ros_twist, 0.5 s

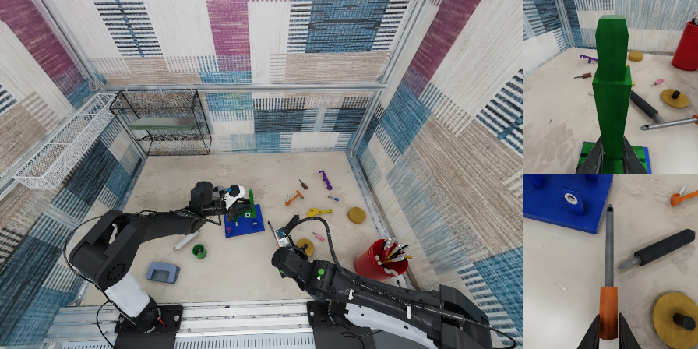R 181 -138 66, 64 22 -74, 37 -93 5, 15. L 340 -16 132, 24 -93 -28, -97 -24 -1, 16. Camera -45 -60 794, 62 -1 -78, -3 -100 -1

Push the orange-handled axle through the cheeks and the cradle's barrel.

right_twist: {linear: {x: -0.081, y: 0.085, z: -0.034}, angular: {x: -0.03, y: 0.00, z: -0.13}}
right_gripper: {position: 0.000}
left_twist: {linear: {x: 0.000, y: 0.000, z: 0.000}, angular: {x: 0.00, y: 0.00, z: 0.00}}
left_gripper: {position: 0.000}
